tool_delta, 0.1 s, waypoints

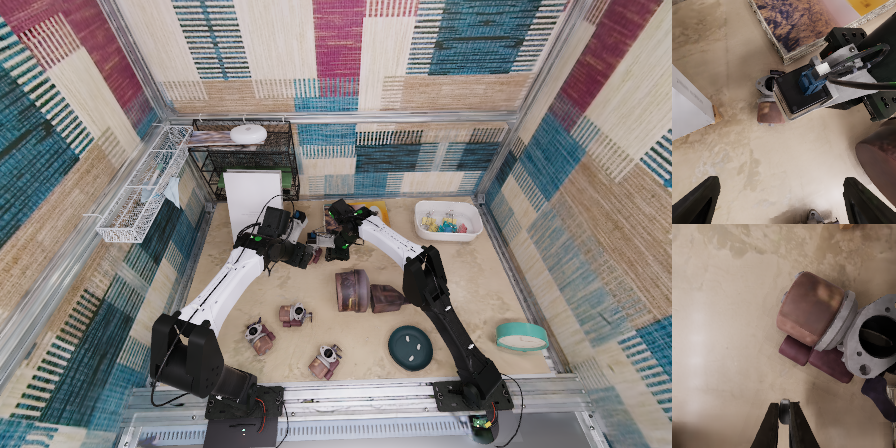R -38 845 531, -49 87 -3, -3 1 100, 7. L -128 717 474, 24 83 50, 91 -1 -42, 85. Camera 895, -1 78 63, 100 1 0

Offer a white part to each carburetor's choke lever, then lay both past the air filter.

R498499537501500499493 L421500467512489474501
